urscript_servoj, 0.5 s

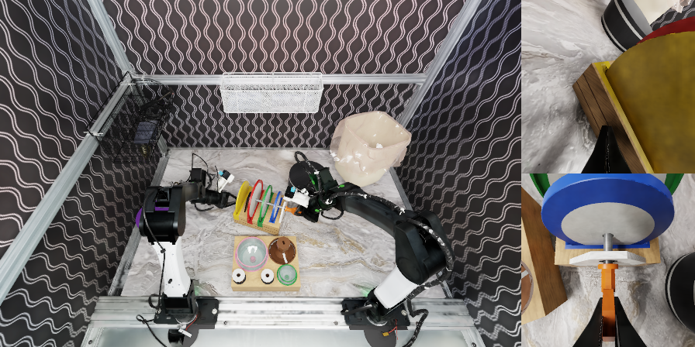R joints 28 96 65 -34 -22 -40, 316 -74 94, 19 52 -83, 94 -33 1, 10. L joints 1 117 67 -21 59 23, 395 166 49, 17 -85 -50, -62 -49 61, 0. Camera -130 56 870, 63 1 -77, 1 -100 -1
servoj([0.4807, 1.6754, 1.1362, -0.5901, -0.3899, -0.6906]) # right
rq_move(228) # right
servoj([0.0200, 2.0334, 1.1677, -0.3715, 1.0256, 0.3959]) # left
rq_move(255) # left

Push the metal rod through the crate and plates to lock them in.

servoj([0.5223, 1.6316, 1.0669, -0.4741, -0.3038, -0.6872]) # right
rq_move(255) # right
